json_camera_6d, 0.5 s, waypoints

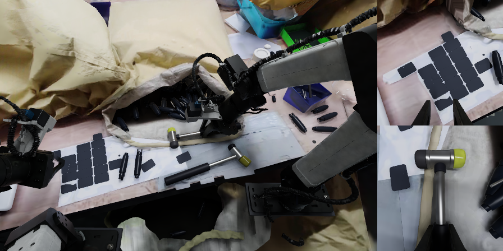R 47 19 623, -58 54 61, -21 -82 53, 20. L -310 84 487, 8 6 99, 98 16 -9, 28. Camera 553, 1 -55 -84
{"right": {"position": [0.047, 0.019, 0.623], "rotation": [-0.791, -0.180, -0.585, -0.206, -0.821, 0.532], "gripper": 0.020}, "left": {"position": [-0.310, 0.084, 0.487], "rotation": [0.166, -0.985, 0.044, 0.983, 0.161, -0.093], "gripper": 0.028}}

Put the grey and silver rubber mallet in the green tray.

{"right": {"position": [-0.004, 0.018, 0.556], "rotation": [-0.777, -0.170, -0.606, -0.215, -0.833, 0.509], "gripper": 0.000}, "left": {"position": [-0.310, 0.084, 0.487], "rotation": [0.166, -0.985, 0.044, 0.983, 0.161, -0.093], "gripper": 0.029}}
